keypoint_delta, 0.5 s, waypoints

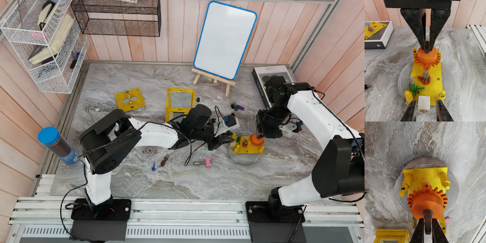R 305 705 396, -10 100 0, -2 -1 -100, 7. L 197 710 388, 91 41 10, 10 1 -99, 23. Camera 839, 2 84 54, 100 -2 0

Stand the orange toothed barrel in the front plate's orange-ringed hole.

R500505501500500493500500507 L500500500500500496499500504
